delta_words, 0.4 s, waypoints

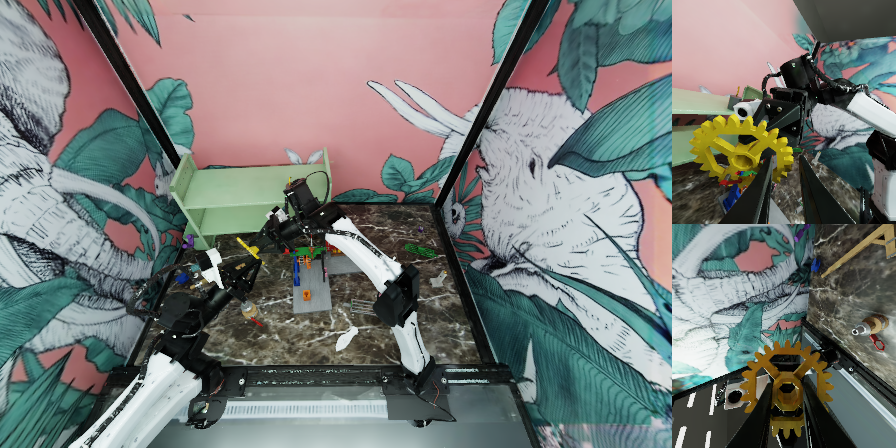R -204 571 383, -88 39 -26, 42 90 -7, 28. L -198 566 333, 65 -21 73, 64 -36 -68, 25. Camera 891, 2 77 63, 100 -2 0

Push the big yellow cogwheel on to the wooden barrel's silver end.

R right 0 close 28 L left 18 down 1 near 20 tipaway 1 close 1
